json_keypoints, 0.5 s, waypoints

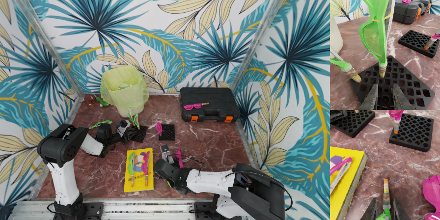R 217 -74 42, 67 23 -70, 31 -95 -1, 25. L 401 114 30, 56 -76 -33, -79 -61 5, 25. Camera -33 -62 793, 62 -2 -79, -1 -100 1
{"right": {"points": [136.7, -101.7, 126.9, 210.4, -53.0, 42.7, 224.4, -95.5, 42.2]}, "left": {"points": [333.6, 205.1, 69.6, 382.7, 100.2, 30.7, 418.8, 127.9, 28.3]}}

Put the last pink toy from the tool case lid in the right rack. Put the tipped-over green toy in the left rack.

{"right": {"points": [234.8, -141.9, 211.0, 285.7, -107.2, 105.5, 311.4, -143.8, 115.9]}, "left": {"points": [289.4, 176.9, 163.8, 291.9, 81.0, 87.4, 341.6, 88.6, 96.5]}}
